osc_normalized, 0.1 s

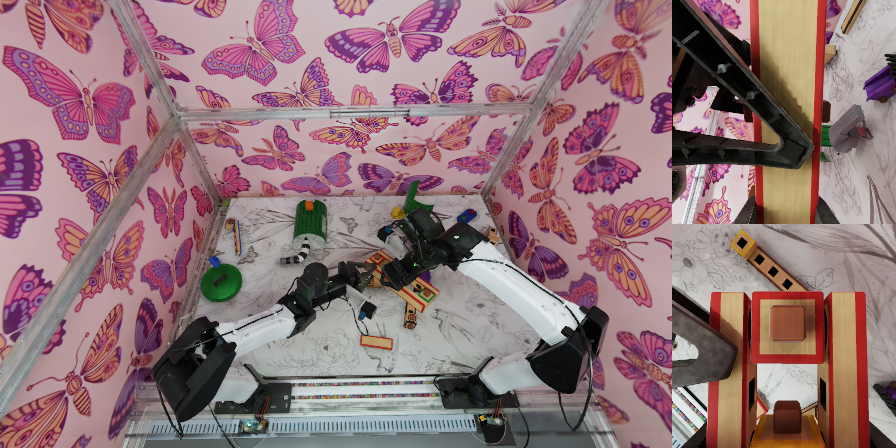R 256 -81 215, 20 37 -91, 65 -74 -16, 76. L 265 -24 213, 44 -89 -12, -18 4 -98, 31. Camera -105 73 888, 62 0 -78, -2 -100 -1

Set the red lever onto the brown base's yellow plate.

[0.000, 0.000, 0.000, 0.000, 0.000, 0.000, 0.27, 0.000, 0.000, 0.000, 0.000, 0.000, 0.000, 1.00]
